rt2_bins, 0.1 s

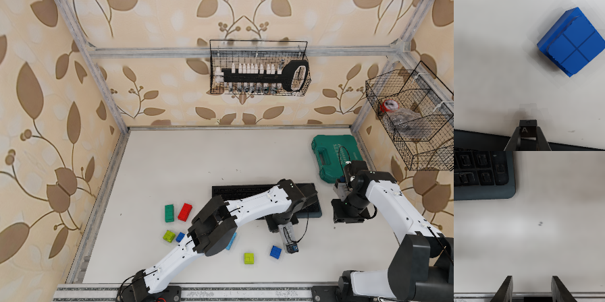R 219 -326 103, -1 0 -100, -1 -100 0, 35. L 218 -118 38, 0 2 -100, -27 96 2, 14. Camera -123 52 905, 63 1 -78, 0 -100 -1

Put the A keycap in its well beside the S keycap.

0 128 128 128 128 128 128 159 128 128 128 128 128 128 255
